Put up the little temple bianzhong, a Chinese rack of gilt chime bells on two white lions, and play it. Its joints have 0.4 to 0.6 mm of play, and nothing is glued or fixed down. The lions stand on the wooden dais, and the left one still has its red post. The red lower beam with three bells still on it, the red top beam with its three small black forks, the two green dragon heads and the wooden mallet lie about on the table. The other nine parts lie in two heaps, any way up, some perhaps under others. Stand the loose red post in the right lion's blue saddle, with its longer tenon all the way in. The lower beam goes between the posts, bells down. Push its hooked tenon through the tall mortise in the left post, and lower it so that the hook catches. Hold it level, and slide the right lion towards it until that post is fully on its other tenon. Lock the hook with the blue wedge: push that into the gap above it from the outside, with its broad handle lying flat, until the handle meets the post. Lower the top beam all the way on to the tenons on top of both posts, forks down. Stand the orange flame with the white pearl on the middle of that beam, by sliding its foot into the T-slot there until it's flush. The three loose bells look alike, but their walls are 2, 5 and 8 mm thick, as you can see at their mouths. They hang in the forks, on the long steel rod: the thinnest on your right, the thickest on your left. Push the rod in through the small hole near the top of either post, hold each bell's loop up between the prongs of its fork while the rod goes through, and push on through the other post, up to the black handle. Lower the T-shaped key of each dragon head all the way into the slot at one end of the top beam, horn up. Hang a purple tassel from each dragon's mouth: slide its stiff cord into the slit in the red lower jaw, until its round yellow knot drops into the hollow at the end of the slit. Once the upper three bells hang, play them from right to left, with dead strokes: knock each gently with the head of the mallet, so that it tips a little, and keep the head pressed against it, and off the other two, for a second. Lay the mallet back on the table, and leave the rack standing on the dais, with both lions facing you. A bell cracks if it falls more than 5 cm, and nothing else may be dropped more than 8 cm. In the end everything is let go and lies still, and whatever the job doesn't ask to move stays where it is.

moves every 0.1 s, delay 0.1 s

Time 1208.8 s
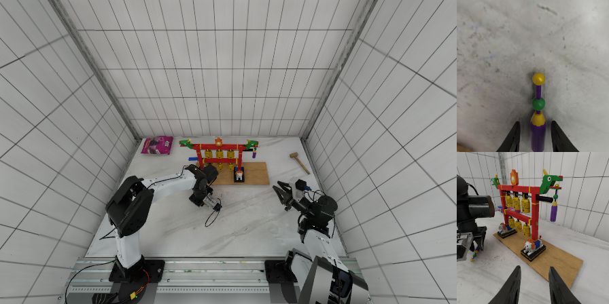C551 R547653332434503575575501566030 L465699331501600500441501419028

L500500500500500500471
L500500501501500500486
L500501500500500500493
L500501500500500500493
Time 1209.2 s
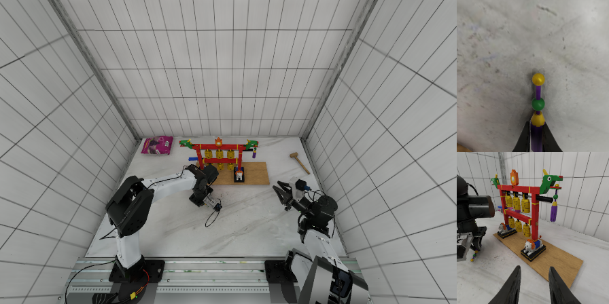C551 R547653332434503575575501566030 L465699331501600501441501419014

L500500500500500500493
L500491500
L499483500
L499469500
L500456500
L501460501
L499469500
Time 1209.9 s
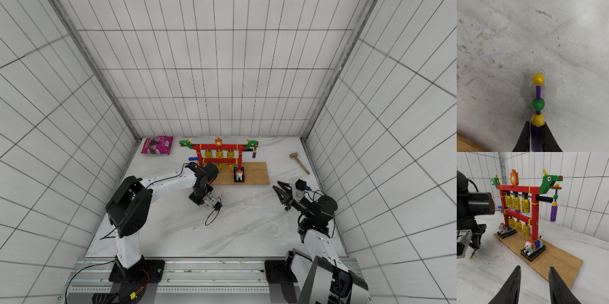C551 R547653332434503575575501566030 L465693331500600500441499419014

L497478497
L498482499
L500482501
L501482501503500498490
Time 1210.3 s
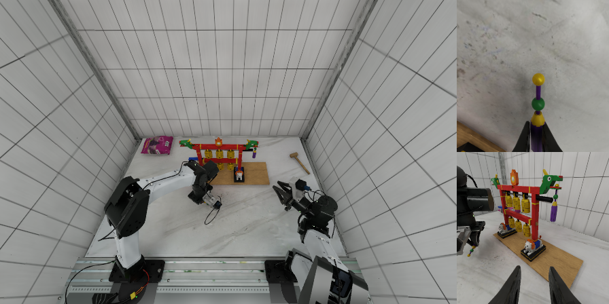C551 R547653332434503575575501566030 L464692330498600498441497419014

L501483502503500498490
L502488503502500498490
L501494502
hold
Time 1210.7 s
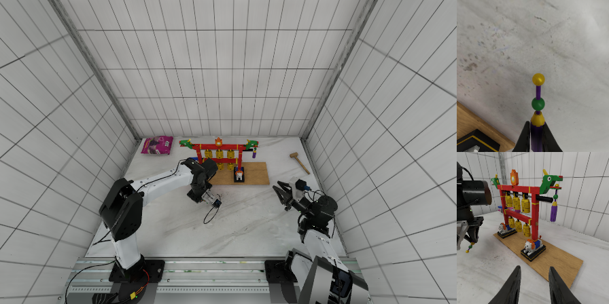C551 R547653332434503575575501566030 L465687331501600501441501419014

L499503499
L499503500
L500503500
L500503500
L500503500
L500502500
L500502500
L500502500
L500502500
L497502504502494495490
L495502508503487491490
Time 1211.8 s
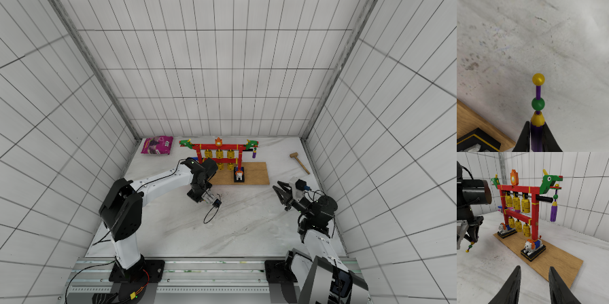C551 R547653332434503575575501566030 L465688331501600501442501418014

L495500509504482486490
L497493514507479482490
L501489515508478479490
L504488515508478478490
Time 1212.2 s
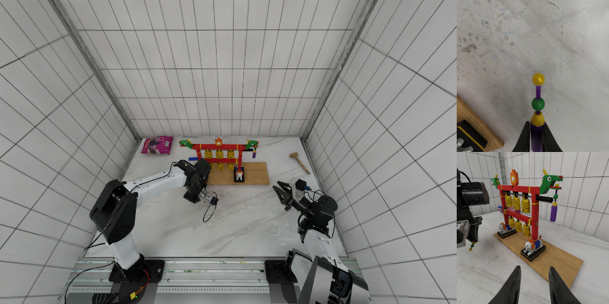C551 R547653332434503575575501566030 L460689333513599506460511409014

L504489515508479477490
L503489515507479477490
L502487515507479476490
L503484516508480476490
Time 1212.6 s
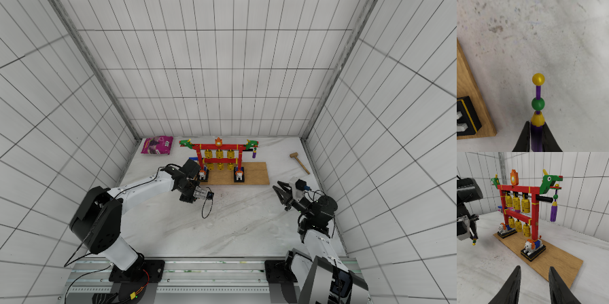C551 R547653332434503575575501566030 L458689334525596513480518404014

L503483516508480475490
L503481517509481475490
L503480518509481474490
L502478520509482474490
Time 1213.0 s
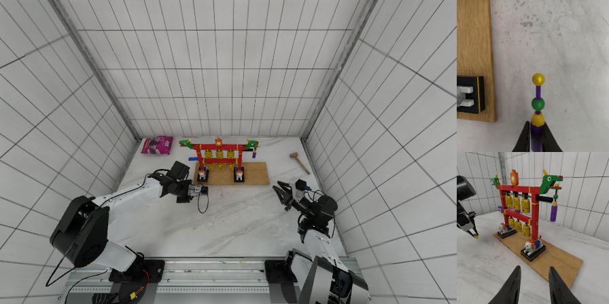C551 R547653332434503575575501566030 L455687336540588525507525403014

L502475522509483473490
L502473524510483473490
L502470525510484472490
L501468526511485472490
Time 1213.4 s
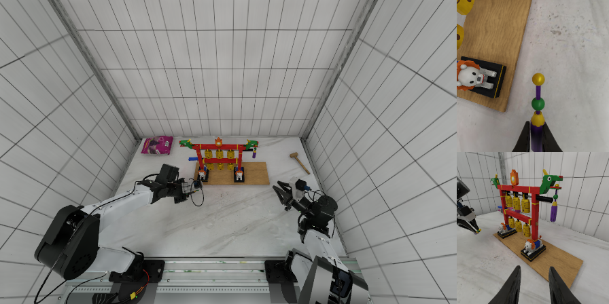C551 R547653332434503575575501566030 L452684340552577538531525408014

L500464529512486471490
L499461530512487471490
L497456532513488470490
L495453533514489470490
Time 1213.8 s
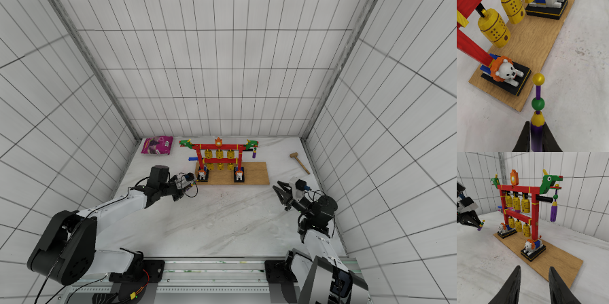C551 R547653332434503575575501566030 L450679347559564549548520415014

L493449534515491470490
L491447535515492471490
L488445537515494471490
L485448537515495471490
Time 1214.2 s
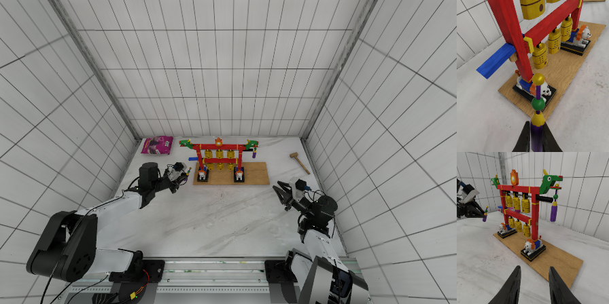C551 R547653332434503575575501566030 L444668358566540563565511425014

L479446535516497471490
L475440534518499471490
L478438529519501474490
L483439525520503478490
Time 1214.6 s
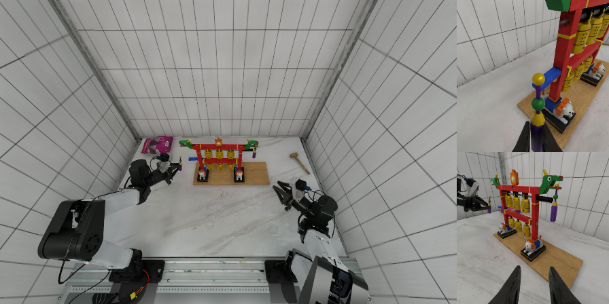C551 R547653332434503575575501566030 L435659368569518570571498430014

L499449517517504485490
L509461511514504491490
L513470507512504495490
L511478505510503497490
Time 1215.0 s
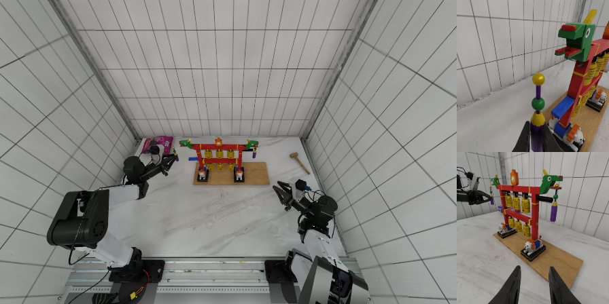C551 R547653332434503575575501566030 L435652372572506570570496429014

L511483505508502498490
L510485505507501499490
L510484506508500500490
L509485508508500500490
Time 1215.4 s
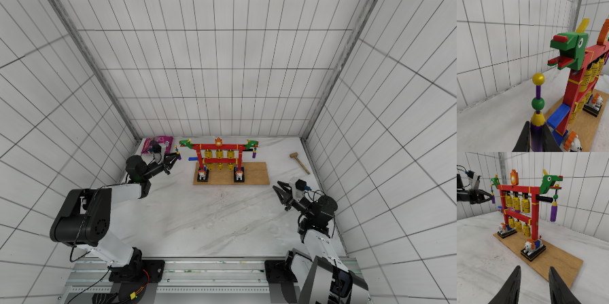C551 R547653332434503575575501566030 L439651373574504568568496427014

L507486508507499500490
L504488507507498500490
L502488506507498500490
L500488505507498500490
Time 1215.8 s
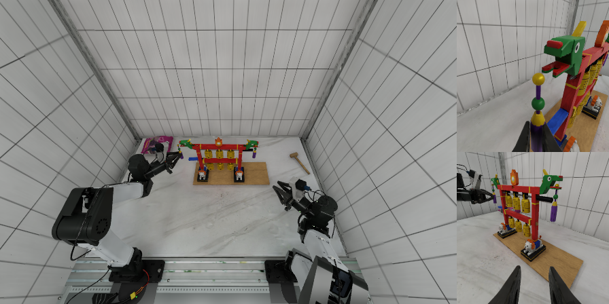C551 R547653332434503575575501566030 L440651373574504567568496426014

L500488505506498500490
L500488505507499500490
L500488505507499500490
L500489504506499500490
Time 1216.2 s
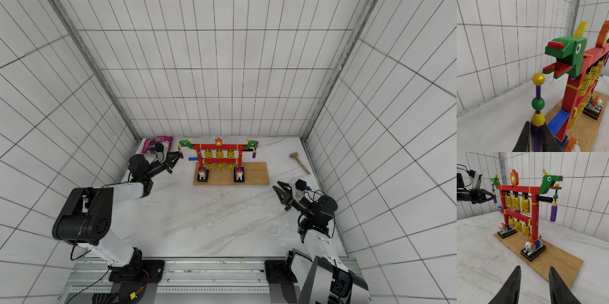C551 R547653332434503575575501566030 L440650374573503568568497427014

L500491502505499500490
L500494501503499500490
L500496500
hold
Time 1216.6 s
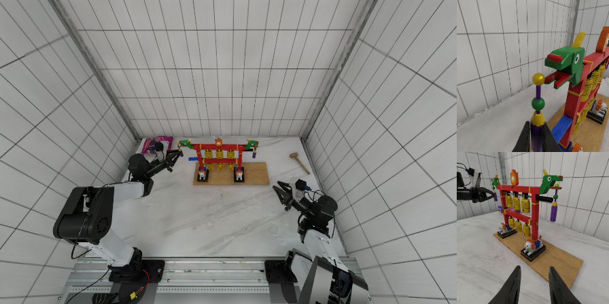C551 R547653332434503575575501566030 L440648375573500569569500427014

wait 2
L501500498
L502501497499499500490
L502501497
L501501497
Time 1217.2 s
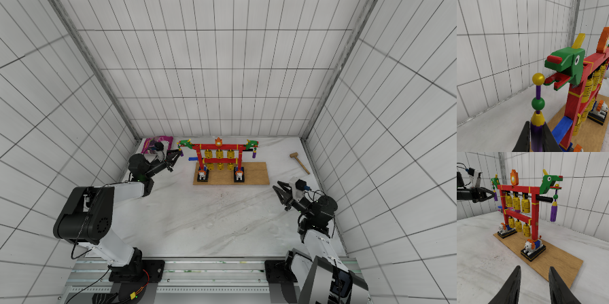C551 R547653332434503575575501566030 L441648375572500569569500428014

L499501497
L499501497
L499501496
L499501496
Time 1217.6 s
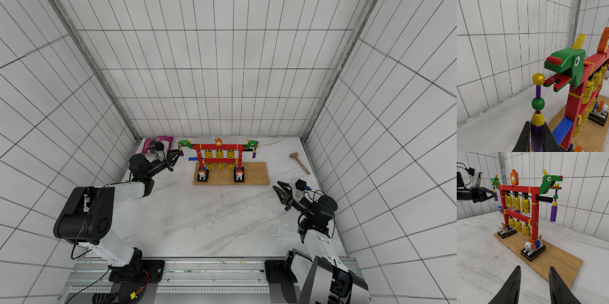C551 R547653332434503575575501566030 L441648374572500570570500428014

L499502497
L500502499
L500503500
L499503500
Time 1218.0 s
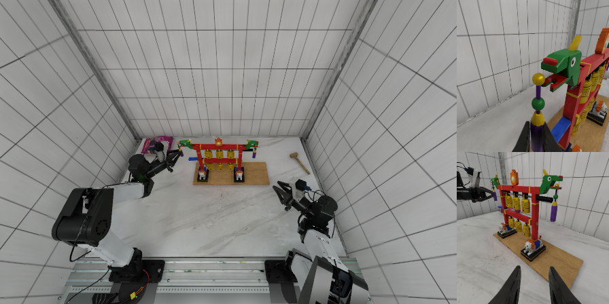C551 R547653332434503575575501566030 L441648374572500570570500428014

L500502500
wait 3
L501500500
L503501500
L504501500
L505501500
L505501500
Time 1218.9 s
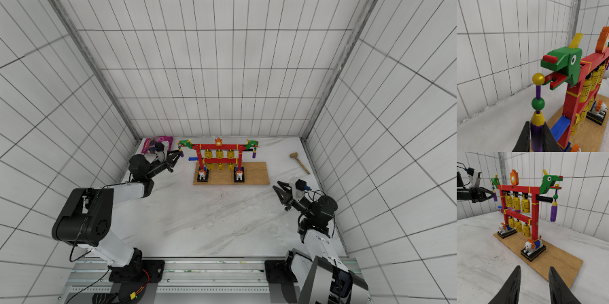C551 R547653332434503575575501566030 L442648374572501569569500428014

L505501500
L505501500
L505501500
L504500500
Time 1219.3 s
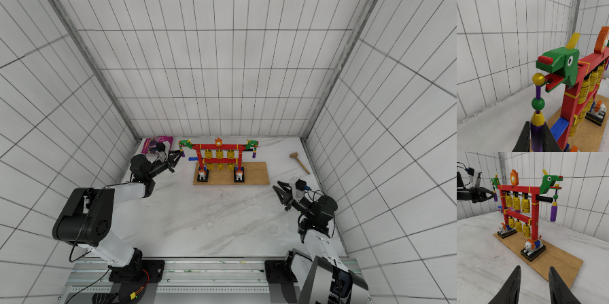C551 R547653332434503575575501566030 L443648374572501569569499428014

L504500501
L504500501
L505500500
L505500501
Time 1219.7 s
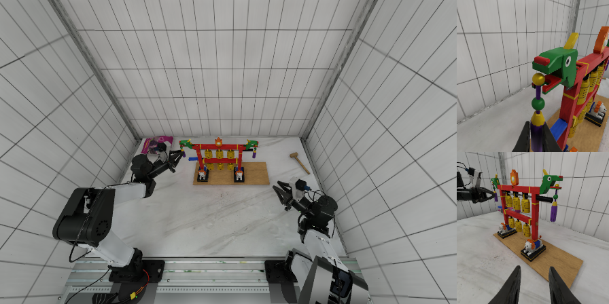C551 R547653332434503575575501566030 L444648374572501569569499428014

L505500501
L505500501
L505500501
L503500501
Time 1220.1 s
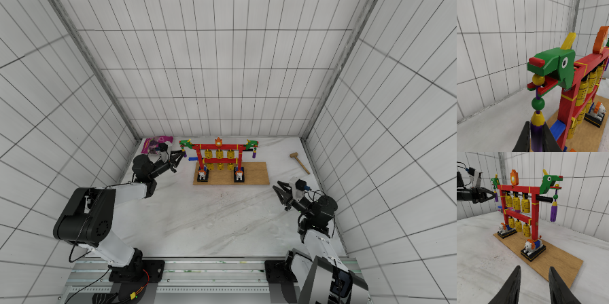C551 R547653332434503575575501566030 L445648374572501569569499428014

L502500501
hold
hold
hold
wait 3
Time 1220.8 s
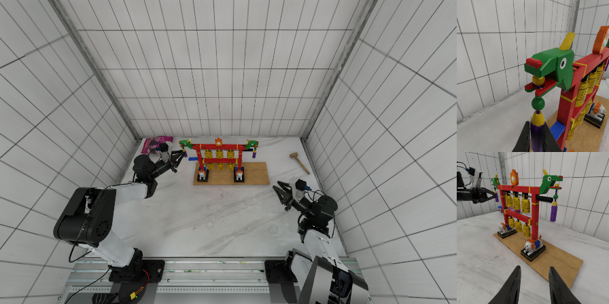C551 R547653332434503575575501566030 L445648374572501570570499428014

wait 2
L500501500
L500502500
L500502500
L500503500499499500490
L500503500
L500503500
L499503500499500500517
L499503500499500500517
L499503500499500500514
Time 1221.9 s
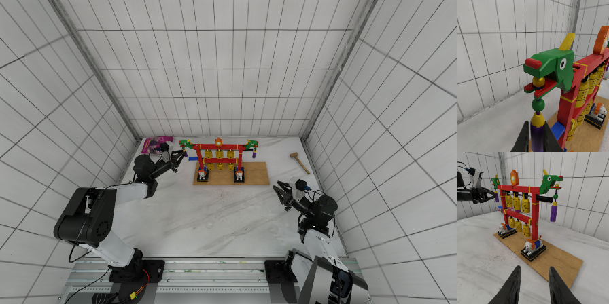C551 R547653332434503575575501566030 L446648374572501570570499428030

L499503500
L499503500
L499503500
L500503499
L500503499
L500503499
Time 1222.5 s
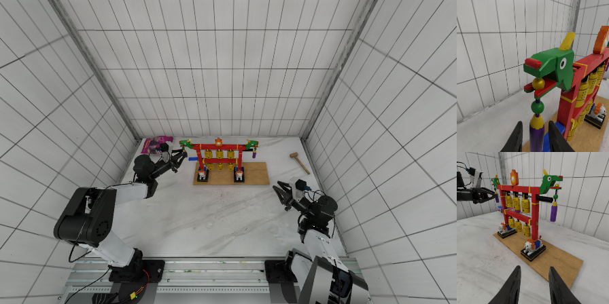C551 R547653332434503575575501566030 L446649374572501570570499428030

hold
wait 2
R508498513498503500500 L493501494
R517495526496507499500 L485500488
R523493535494509498500 L480498483501500500500
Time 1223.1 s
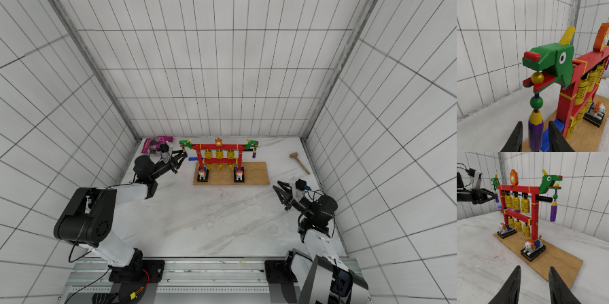C551 R548653334435504576576502565030 L445652372571504570570497429030

R528495539493511497500 L479489478503500500500
R529501539491512497500 L484481474505501500500
R529506538489512497500 L488479472506501500500
R530508538488512496500 L489483467505501501500
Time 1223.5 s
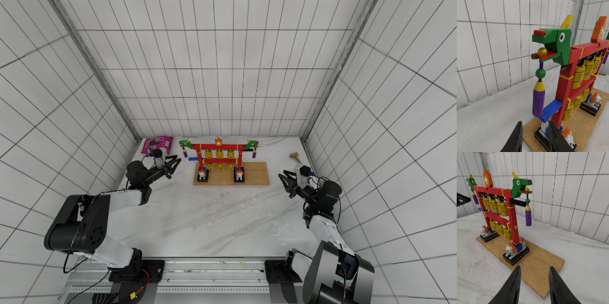C551 R558650348445512583583503555030 L437651364569503572572497431030

R530509537488512495500 L489487462503501501500
R529511536488512495500 L489488459
R529515534487511494500 L491492457502500501500
R529517534486511493500 L493497456
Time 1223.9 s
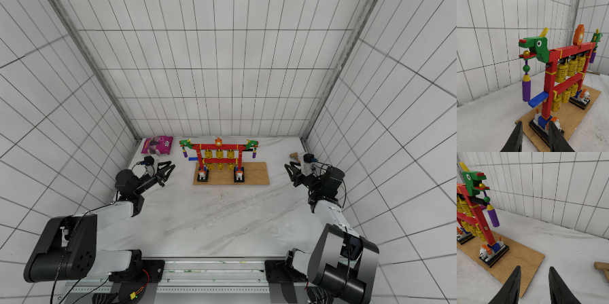C551 R568651359456523587589504544030 L433648351568503573573498432030

R529517533485510493500 L495502457
R529519530485509492506 L495507458501500502500
R528521527484509491506 L496511459
R526523524484508491500 L497514460500500502500
